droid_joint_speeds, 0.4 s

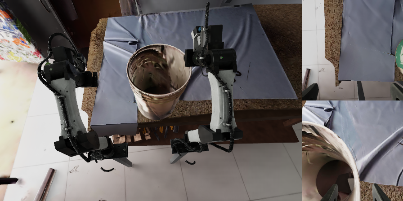R joints 1 78 112 -78 -5 1, 307 -213 1027, 71 9 -70, 6 -100 -7, 46. L joints 13 78 98 -84 5 12, 277 277 937, 46 1 -89, 0 -100 -1, 94. Camera -165 -7 1539, 47 -3 -88, -8 -100 -1

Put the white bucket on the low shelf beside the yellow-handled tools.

[0.00, -0.05, -0.39, 0.20, 0.02, 0.01, 0.51, 0.00, 0.00, 0.00, 0.00, 0.00, 0.00, 0.00]
